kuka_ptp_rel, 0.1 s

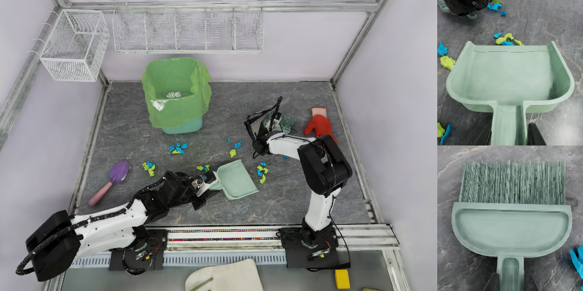R joints 28 110 61 -15 40 46, 410 -210 34, 60 -41 -69, -51 -86 7, 22. L joints -54 57 17 9 9 7, 157 37 99, 36 -78 -52, -91 -42 0, 26. Camera -124 31 935, 48 -2 -88, -2 -100 1

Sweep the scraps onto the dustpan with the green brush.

R: PTP_REL {A1 0.16, A2 -0.53, A3 2.71, A4 -6.62, A5 -1.75, A6 3.49}
R: GRIP(0.0)
L: GRIP(0.0)
